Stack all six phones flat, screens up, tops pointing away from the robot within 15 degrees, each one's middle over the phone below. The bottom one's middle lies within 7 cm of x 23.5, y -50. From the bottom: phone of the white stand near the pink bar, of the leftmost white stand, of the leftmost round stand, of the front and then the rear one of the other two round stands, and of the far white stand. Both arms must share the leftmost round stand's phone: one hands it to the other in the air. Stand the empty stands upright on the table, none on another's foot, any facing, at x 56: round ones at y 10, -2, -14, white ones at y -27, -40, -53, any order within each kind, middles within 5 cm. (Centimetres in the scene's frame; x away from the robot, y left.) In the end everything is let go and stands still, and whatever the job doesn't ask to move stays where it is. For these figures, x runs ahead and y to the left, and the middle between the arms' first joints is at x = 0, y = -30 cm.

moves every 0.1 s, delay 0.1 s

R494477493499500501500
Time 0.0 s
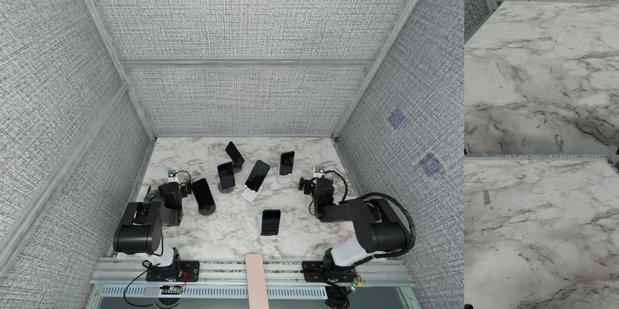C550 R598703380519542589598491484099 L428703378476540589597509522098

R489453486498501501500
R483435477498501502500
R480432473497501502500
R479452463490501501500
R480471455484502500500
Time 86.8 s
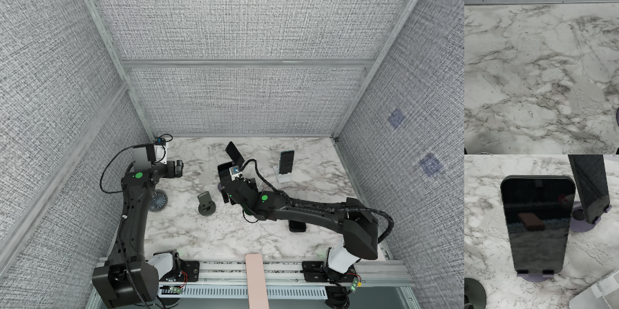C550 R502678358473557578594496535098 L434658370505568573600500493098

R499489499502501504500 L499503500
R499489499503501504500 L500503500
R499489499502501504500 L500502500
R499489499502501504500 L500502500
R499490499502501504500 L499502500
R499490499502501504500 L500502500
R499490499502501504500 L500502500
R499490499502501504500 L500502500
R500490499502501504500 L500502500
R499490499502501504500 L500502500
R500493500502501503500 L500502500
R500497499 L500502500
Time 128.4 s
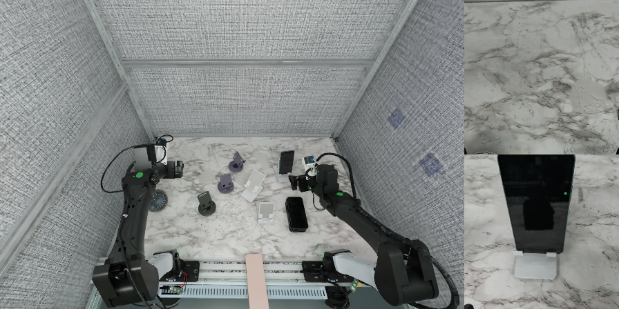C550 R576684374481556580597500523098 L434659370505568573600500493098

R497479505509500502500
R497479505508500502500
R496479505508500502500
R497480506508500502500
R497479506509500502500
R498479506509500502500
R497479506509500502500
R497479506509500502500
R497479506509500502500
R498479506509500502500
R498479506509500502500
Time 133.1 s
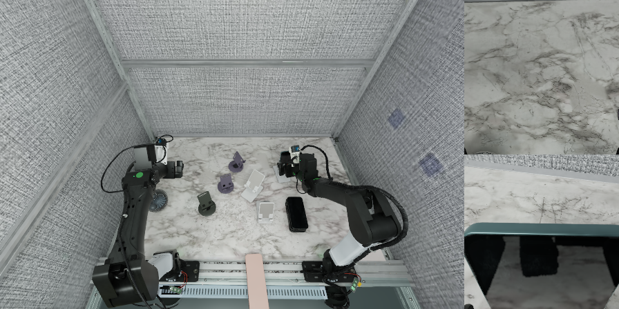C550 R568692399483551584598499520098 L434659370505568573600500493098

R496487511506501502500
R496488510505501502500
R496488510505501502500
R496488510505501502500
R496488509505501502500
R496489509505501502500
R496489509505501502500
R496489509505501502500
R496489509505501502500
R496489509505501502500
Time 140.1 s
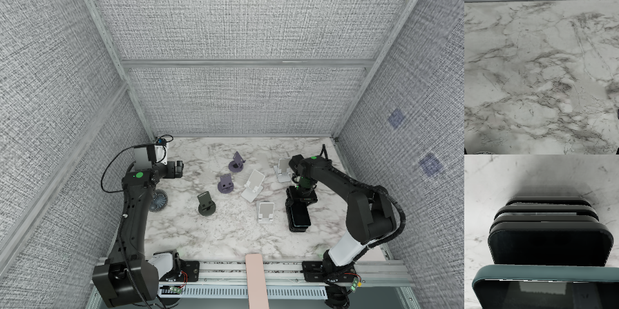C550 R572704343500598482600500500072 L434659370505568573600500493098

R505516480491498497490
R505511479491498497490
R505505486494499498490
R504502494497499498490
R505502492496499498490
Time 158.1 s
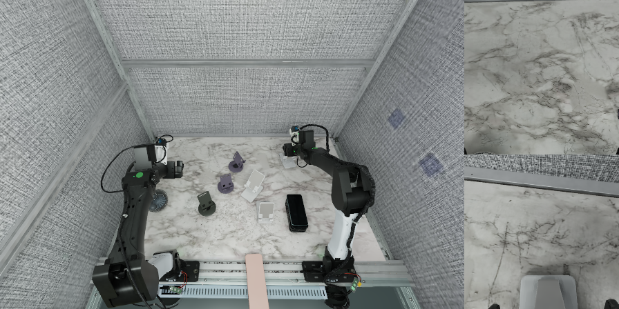C550 R576696425488566574599499517064 L434659370505568573600500493098

R495509501503499501490
R496508498
R499505499500500500490
R502502499500501500490
R502502499
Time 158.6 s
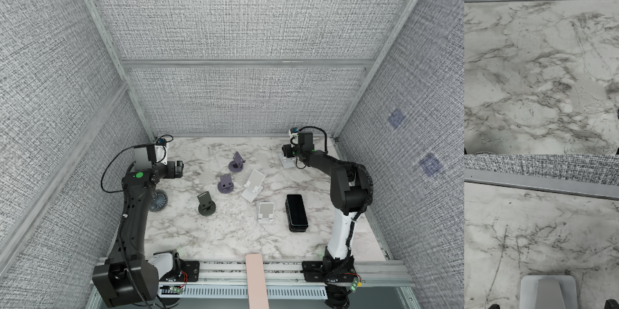C550 R576696426488563577599499517064 L434659370505568573600500493098

R502502499
R501502499
R501502499
R501502499
R500502499
R500502499
R500502499
R500502499
R500502499
R500502499
R500502499
R500502499
R500502499499500500535
R500502498499500500535
R500502498499500500530
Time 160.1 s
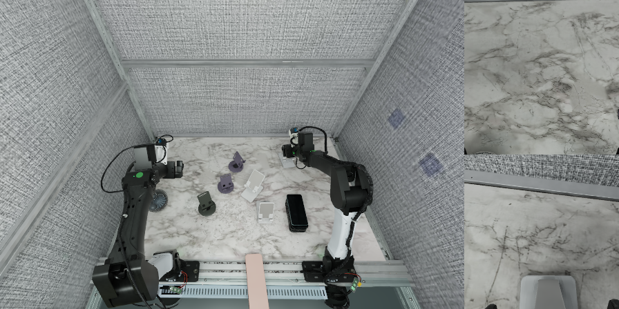C550 R576696426488563577599499517097 L434659370505568573600500493098

R500502498
hold
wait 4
R501496483496499500500
R501492467493497500500
R500479454493500500500
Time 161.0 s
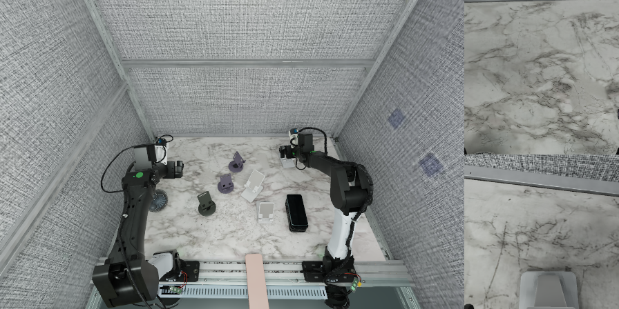C550 R576700420488568572599500517098 L434659370505568573600500493098

R497459452497502500500
R489450449500504499500
R482456442500505499500
R478471434498505498500
R480481431496506498500
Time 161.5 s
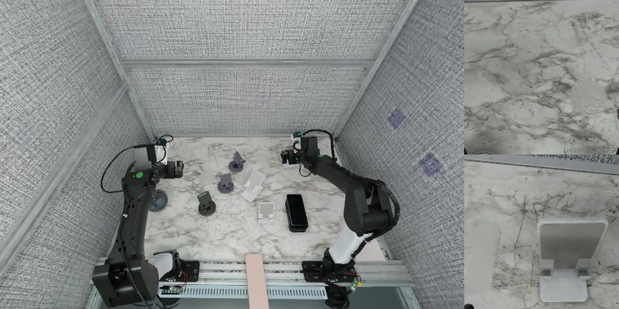C550 R569684399489568573599499515098 L434659370505568573600500493098

R484486432496508497500
R487487433497508497500
R488491432498509497500
R490494432498509496500
R491499433498510496500
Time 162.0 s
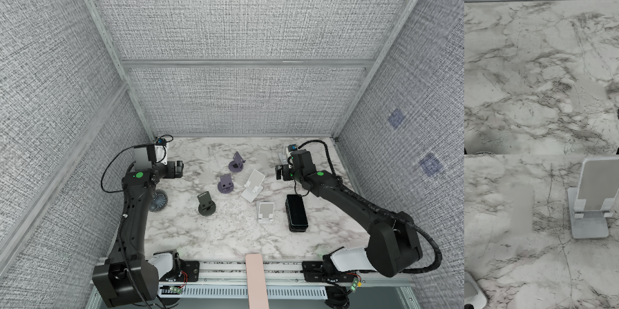C550 R559679375493569572599498512098 L434659370505568573600500493098

R493502434498510495500
R496507434499511494500
R499509435500511494500
R501515438501511492500
R502518441502512491500
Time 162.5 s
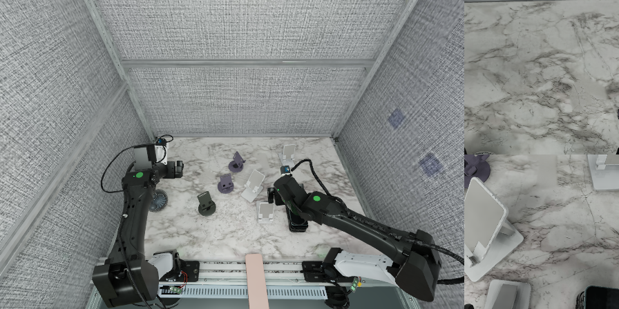C550 R547682345496570571599494511098 L434659370505568573600500493098

R499514445505512493500
R496508448507512496500
R497509450509511497500
R496509452510510499500
R502501472509510500500
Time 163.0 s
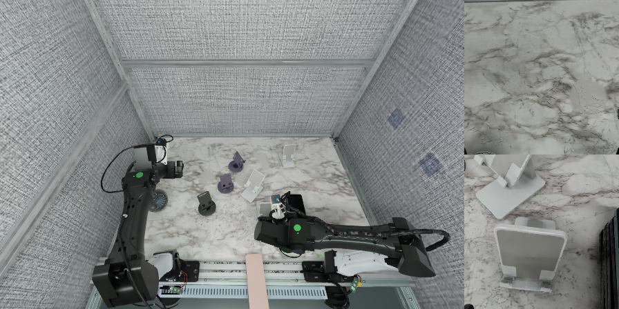C550 R539690323500569573599490509098 L434659370505568573600500493098

R509493491508509500500
R506487504504509505500
R498488503500505507500
R497489503500503506500
R499490502500502503500
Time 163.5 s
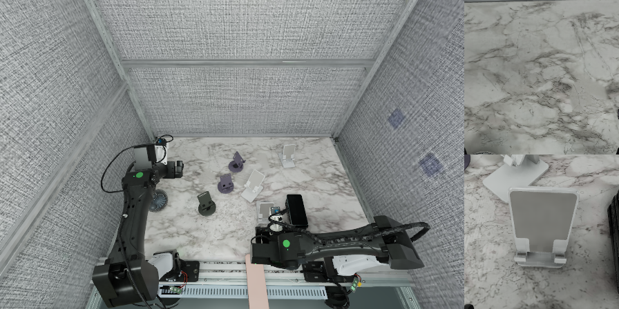C550 R537691319500568574600498503098 L434659370505568573600500493098

R502491502
R504492502
R504492502
R505492502
R505492502
R505492502
R505492502
R505492502
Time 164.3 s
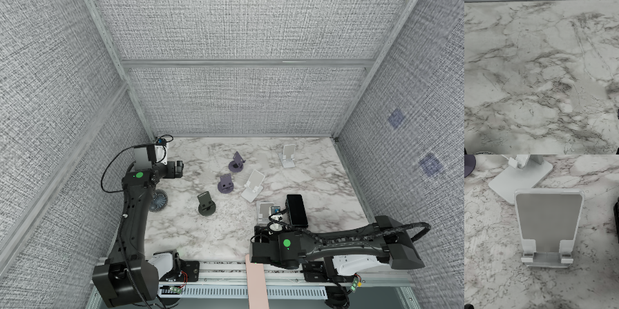C550 R536691319499568573600500502098 L434659370505568573600500493098

R505493502
R505496501
R504498501
R503499501
R503499501
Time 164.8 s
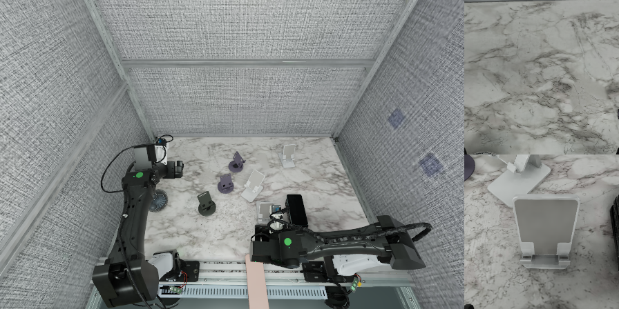C550 R537689319500568573600499501098 L434659370505568573600500493098

R502499501
R502499501
R502499501
R502499501
R502499500
R502499500
R502499501
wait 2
R500501515
R498503530500501499500
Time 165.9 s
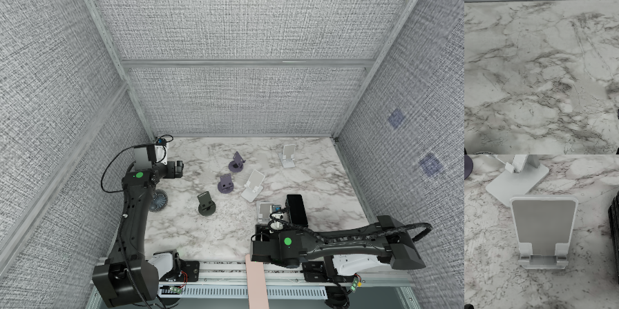C550 R538689322502568573600498499098 L434659370505568573600500493098

R497504530
R494510530
R492514527500496499500
R492517526500496499500
R493515518500496498500
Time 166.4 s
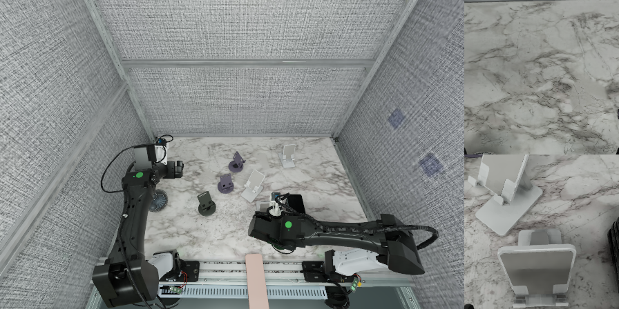C550 R538690334504567574600500495098 L434659370505568573600500493098

R492517513499495498500
R493518511499496498500
R496519512499497498500
R496518510499497499500
R496516508499497499500
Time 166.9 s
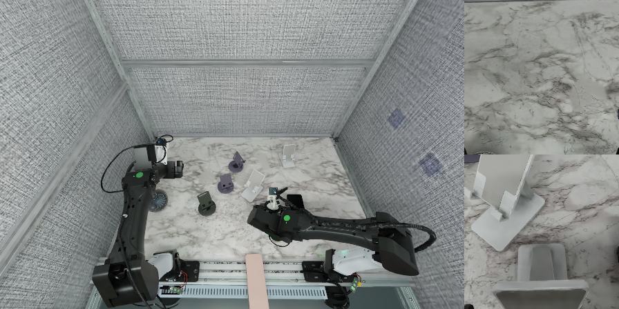C550 R537693340503567574600499497098 L434659370505568573600500493098

R496515507
R496515507
R497516506
R497516505
R497514503
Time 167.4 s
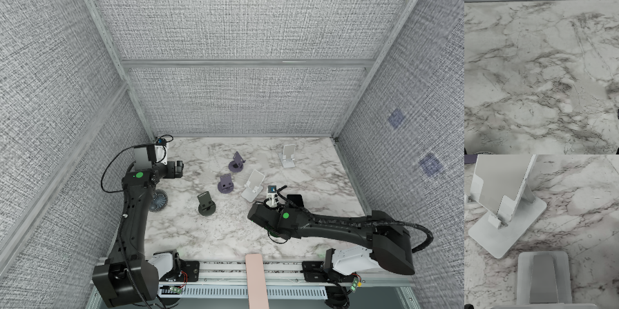C550 R537695342503568574600499497098 L434659370505568573600500493098

R497512501
R498510500
R499510499
R499510499
R499510499
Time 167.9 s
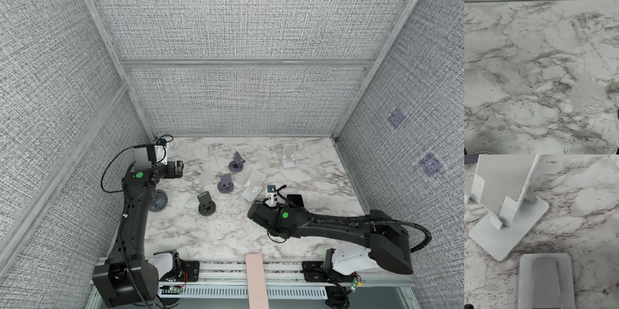C550 R537696343502567574600499498098 L434659370505568573600500493098

R499510499
R499510499
R499510499
R500509499
R500506499
R499502500
hold
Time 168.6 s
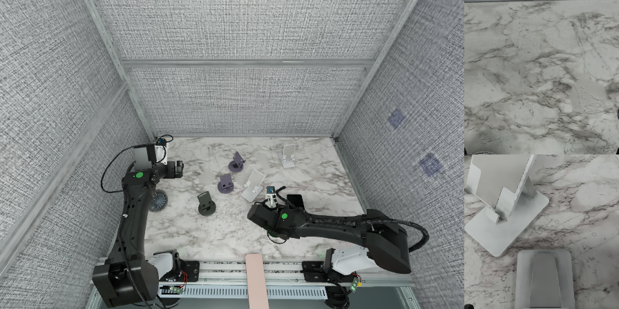C550 R537698342502568573600498499098 L434659370505568573600500493098

hold
hold
hold
R500501500500500500460
R500501500500500500460
R500500500500500500460
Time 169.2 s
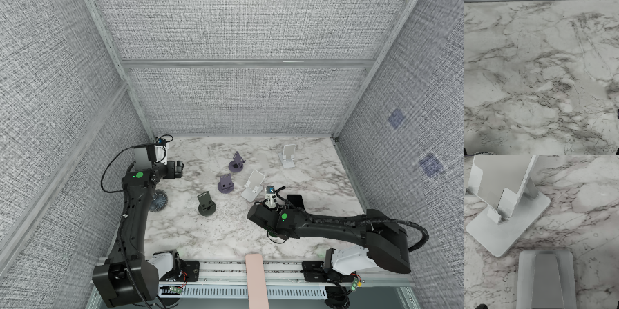C550 R536698343502568573600498499064 L434659370505568573600500493098

R501501500500500500460
R501501500500500500460
R501500500500500500460
hold
hold
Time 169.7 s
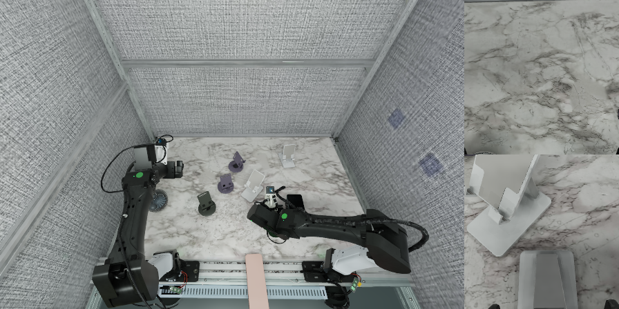C550 R536698342502568573600498500064 L434659370505568573600500493098

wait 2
R500483502502501501490
R498466503504502503490
R499454503504502503490
R498444504505501504490
R500464502503501502490
R503490499499500499490
R504502498498500497490
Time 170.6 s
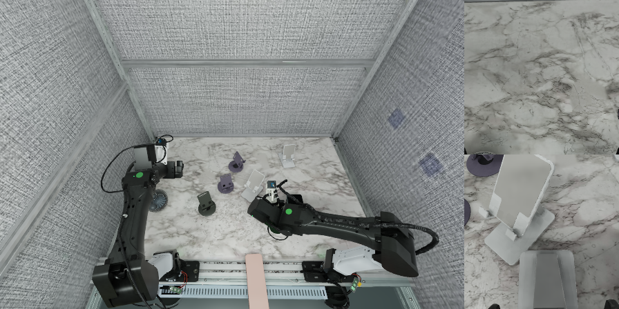C550 R536688343500568573600500500064 L434659370505568573600500493098

R503501499
hold
R501498500
R501498500
R501497500
R501497501
R501497501
R501497501
R501497501
R501497501
R501497501
R500497501
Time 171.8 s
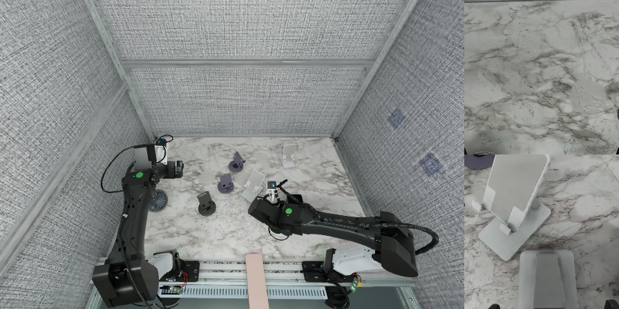C550 R536689342501569572600498500064 L434659370505568573600500493098

R500497501
R499497501
R499497501
R520483507
R540469512
R550451523503499502490
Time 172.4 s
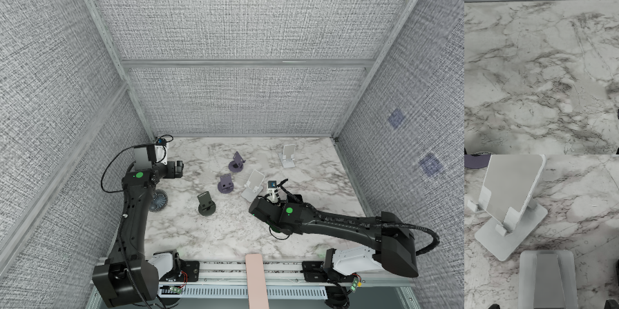C550 R541687345503569572600498498064 L434659370505568573600500493098

R547441529504497504490
R530449543504494503490
R515456555504492503490
R497464566504490503490
R485470572505489503490
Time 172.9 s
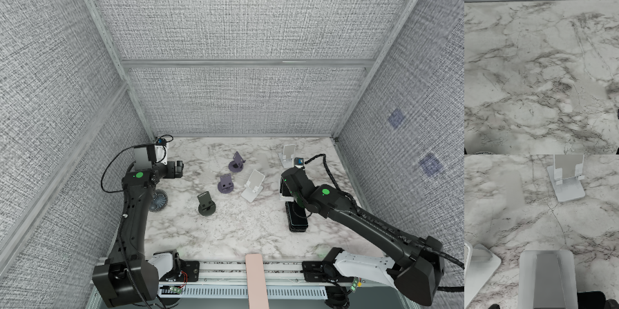C550 R561671362506568573600500492064 L434659370505568573600500493098

R471476575506488504490
R464478576508490505490
R459481575509492506490
R457483574509493507490
R459487574509495507490
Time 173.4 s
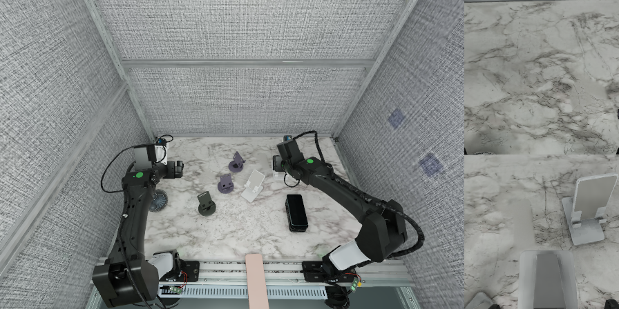C550 R552673392502570571600498499064 L434659370505568573600500493098

R461489573509496507490
R465496572509497506490
R468501570509497506490
R478521558507497505490
R487538546505498504490
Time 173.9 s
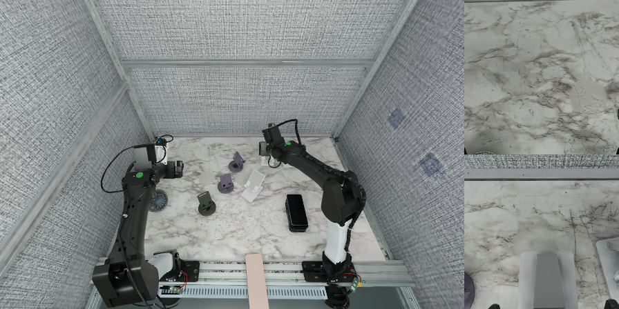C550 R543682415501570571600498501064 L434659370505568573600500493098

R492538529505499504490
R492529519507500505490
R489513512509499506490
R486501511510499506490
R487497509508499505490
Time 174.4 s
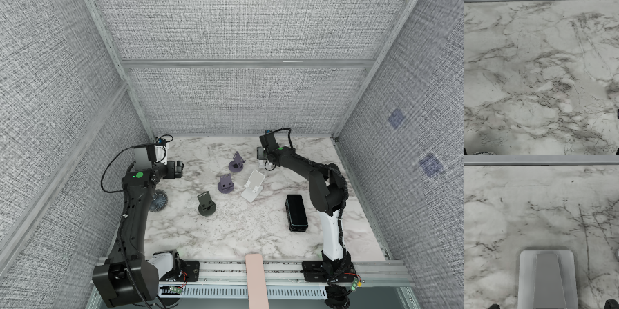C550 R544698420501570572600498500064 L434659370505568573600500493098

R488496508506499504490
R496500504503499502490
R502504501500500500490
R500504500
R499504500
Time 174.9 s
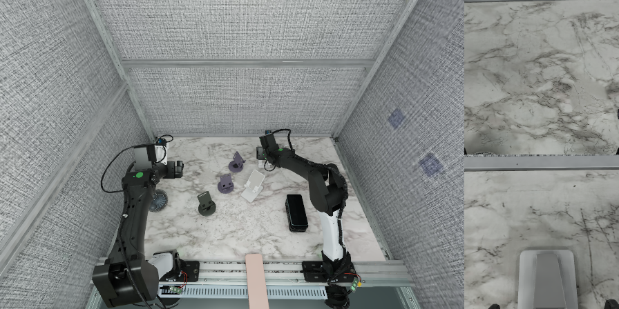C550 R544698420501569572600498500064 L434659370505568573600500493098

R499504500
R499504500
R499504500
R499504500
R499504500
R499503500
R499503500
R499503500
R499503500
R499503500
R499503500
R499503500499500500535 L522497499503492500491
R499503500499500500535 L543494499505483501491
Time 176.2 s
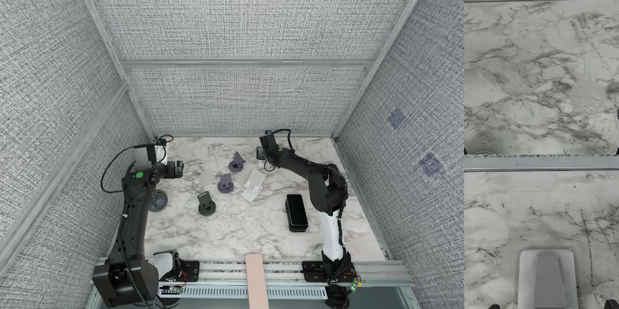C550 R544699421501569572600498500082 L439659370504569573600502494093

R499502499499500500530 L558499491504476501495
R499497500 L550504484502467502500
R498481488 L531520474502461504500
R497470476499500501500 L520533465501460507500
R499458465499499503500 L510534458504463508500
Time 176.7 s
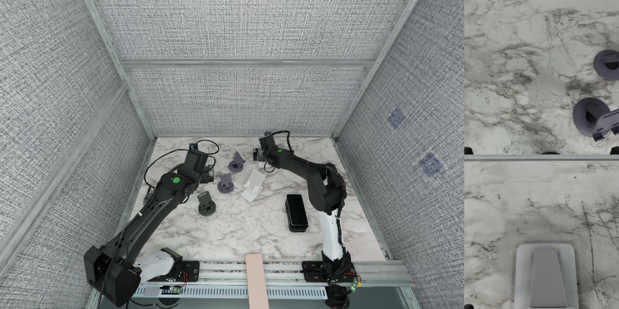C550 R545703418503573569600496500098 L467663363490568572599504510090

R500440462501498505500 L504535453506466508500
R514434459503497505500 L498536450508470508500
R530440456502496504500 L495535449509474507500
R541454452500496502500 L490539445507477507500
R546461452499496502500 L487542442505480506500
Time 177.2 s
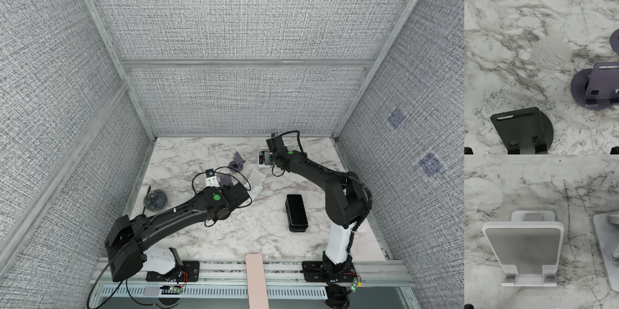C550 R555688400500575567600498501098 L478681341468565569593506537090

R545463453499496502500 L482528460504484505500
R541463452499495502500 L477511479504488505500
R538462451499495502500 L483498495503490500500
R538464450499494502500 L492496499501493497500
R539468448498494502500 L492496500500496499500
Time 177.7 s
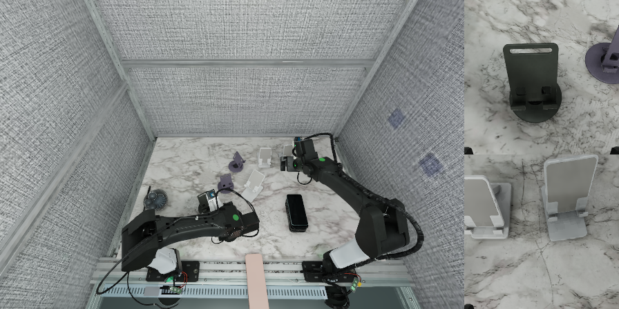C550 R575676382499576565600501501098 L479687334465565568589500546090

R539471447497494502500 L492496499499497501500
R537465448498493502500 L491495499499498503500
R536459450500492502500 L490495498499498504500
R519469463500492501500 L490495498499498504500
R503477478501492501500 L489495498499498504500
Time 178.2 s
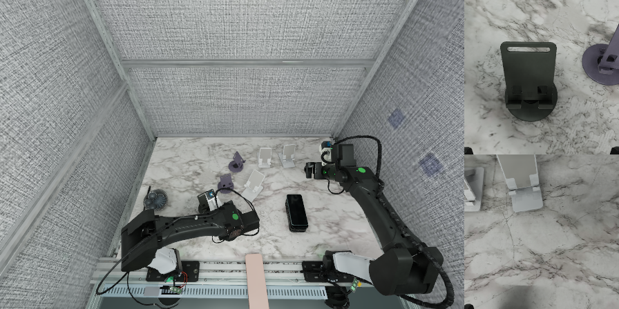C550 R593667367499577563600502499098 L479687334466565568588498547090

R494488492501494499500 L489496498499498505500
R498495498501498498500 L489496498498499505500
R499493500502499498500 L489496498498499505500
R499493500503499498500 L489496498498499505500
R498491500503499499500 L489495498499499505500
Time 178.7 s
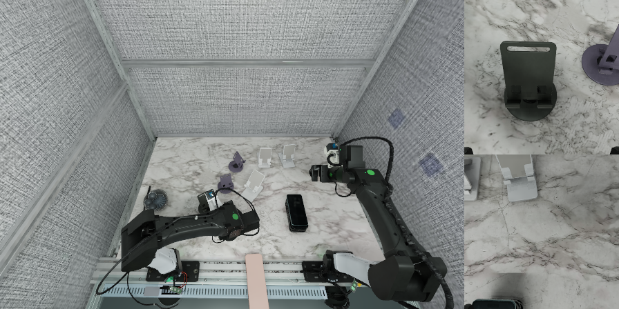C550 R593667365498579561600501502098 L480687334466566568588497547090

R498491499503499499500 L489495498499499505500
R497491499503499499500 L489495498499499505500
R497491499503499499500 L489495498499499505500
R497491499503499499500 L489495498498499505500
R497491499503498500500 L489495498498499505500
R496491499503498500500 L490496498499499505500
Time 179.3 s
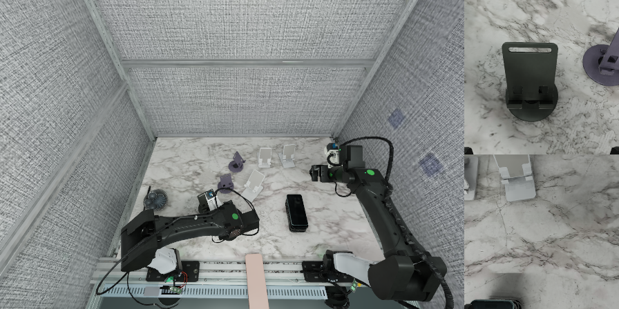C550 R593667365498579561600501502098 L479686334465565567588498548090

R496491499503498500500 L492497498499499504500
R497491499503499499500 L493498498499499504500
R497491499503499499500 L493498498499500504500
R497491499503499500500 L493498498499500504500
R496491499503498500500 L493498498499500504500
R496491499503498500500 L493498498499500504500
R496491499503498500500 L493498498499500504500
R497491499503498500500 L493498498499500504500
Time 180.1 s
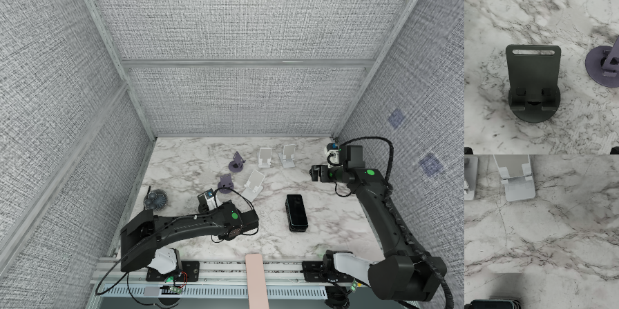C550 R593667365499579561600501502098 L478686334465565567588499548090

R497491499503498500500 L494498498499500503500
R497491499503499499500 L496498499
R497491499503499499500 L498499500
R497491499503499500500
R496491499503498500500
